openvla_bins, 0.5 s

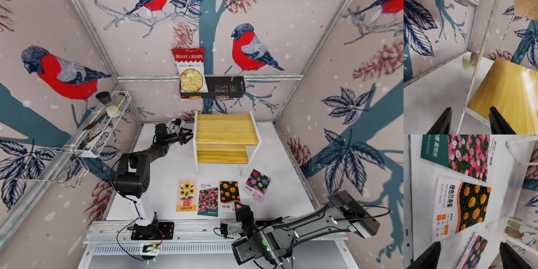R 170 365 622, -22 -11 97, -14 -98 -15, 65. L -62 -10 790, 91 -26 33, 42 53 -73, 45. Camera 796, 0 -65 -76

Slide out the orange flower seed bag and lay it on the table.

129 122 118 127 128 127 182 128 121 119 144 128 129 125
